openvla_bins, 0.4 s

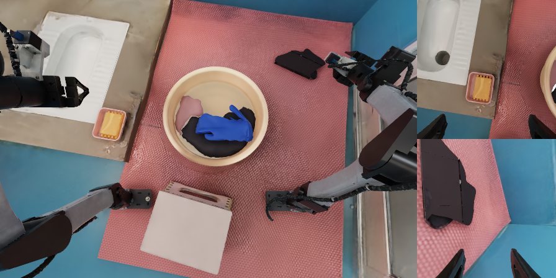R 488 -284 681, -3 -69 72, 37 -68 -64, 54. L -357 -121 466, 1 -27 96, 100 1 -1, 93. Camera 746, -1 -23 -97

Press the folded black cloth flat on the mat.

113 93 153 102 127 133 148 128 128 128 128 128 128 255
